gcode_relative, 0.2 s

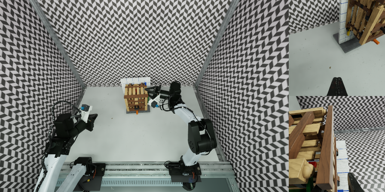R 401 -68 310, 28 96 0, 7 -2 100, 27. L 244 240 270, 82 -37 -44, -42 -91 -1, 0. Camera -113 -59 887, 63 1 -77, 0 -100 -1

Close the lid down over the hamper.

T1 G91 G1 X0.0 Y-0.6 Z0.9 A0.0 B0.0 C0.0 S28.0
